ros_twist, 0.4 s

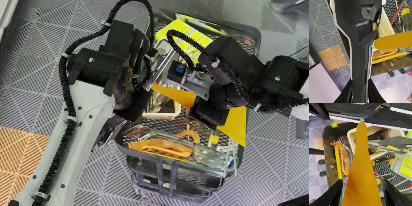R 294 -69 170, 31 36 -88, 77 -64 1, 69. L 331 70 175, 12 -15 -98, -76 -65 1, 25. Camera 67 97 859, 34 -11 -93, -30 -95 0

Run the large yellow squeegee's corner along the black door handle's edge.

right_twist: {linear: {x: 0.048, y: -0.056, z: 0.005}, angular: {x: 0.01, y: 0.00, z: 0.01}}
right_gripper: {position: 0.027}
left_twist: {linear: {x: 0.000, y: 0.000, z: 0.001}, angular: {x: 0.00, y: 0.01, z: 0.00}}
left_gripper: {position: 0.000}
